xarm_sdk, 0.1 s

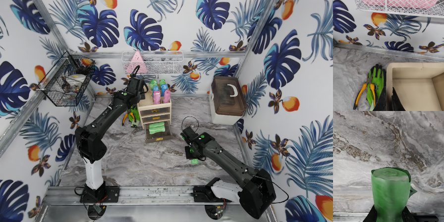R 183 -210 104, 16 -4 -99, 7 -100 5, 27. L 521 129 274, 81 15 -57, 18 -98 -1, 8. Camera -116 -58 886, 62 0 -78, 0 -100 0
right.set_servo_cartesian([182.6, -209.9, 104.2, 177.0, -8.9, 4.6])
right.set_gripper_position(241)
left.set_servo_cartesian([521.3, 129.4, 274.1, -179.3, -55.2, 9.9])
left.set_gripper_position(72)

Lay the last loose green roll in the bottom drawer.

right.set_servo_cartesian([212.0, -181.1, 121.8, 174.4, -11.7, 20.2])
right.set_gripper_position(0)
left.set_gripper_position(0)
